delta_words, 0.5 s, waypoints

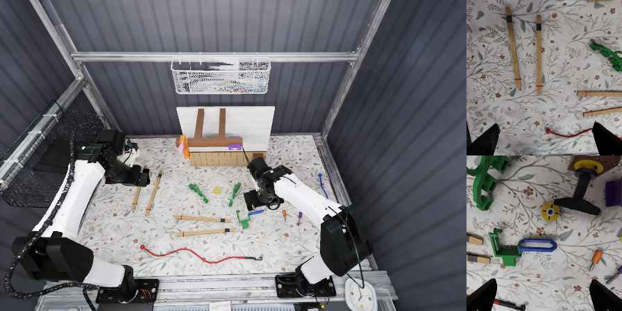R 109 778 403, -5 98 18, 96 0 26, 91. L -356 663 432, 2 95 30, 100 0 -7, 91. Camera 891, 0 77 64, 100 0 0

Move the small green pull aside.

R left 14 down 49 near 2 cw 1 tipright 1 L right 0
